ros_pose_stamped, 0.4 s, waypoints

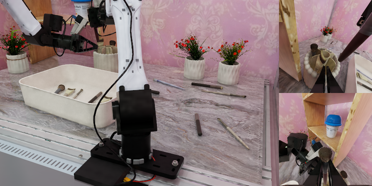R 455 84 254, 54 83 -12, 84 -54 8, 14. L 468 95 132, 42 -90 -16, -84 -45 30, 4. Camera -438 -509 378, 84 38 -39, 41 -91 0
right_pose: {position: {x: 0.4554, y: 0.0845, z: 0.2535}, orientation: {x: -0.642, y: -0.383, z: -0.597, w: 0.291}}
right_gripper: {position: 0.0139}
left_pose: {position: {x: 0.4682, y: 0.0954, z: 0.1321}, orientation: {x: 0.697, y: -0.307, z: 0.487, w: 0.428}}
left_gripper: {position: 0.0042}

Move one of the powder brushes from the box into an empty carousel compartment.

right_pose: {position: {x: 0.4583, y: 0.0777, z: 0.1934}, orientation: {x: -0.636, y: -0.387, z: -0.600, w: 0.292}}
right_gripper: {position: 0.0116}
left_pose: {position: {x: 0.4655, y: 0.0963, z: 0.1175}, orientation: {x: 0.712, y: -0.298, z: 0.466, w: 0.432}}
left_gripper: {position: 0.0048}
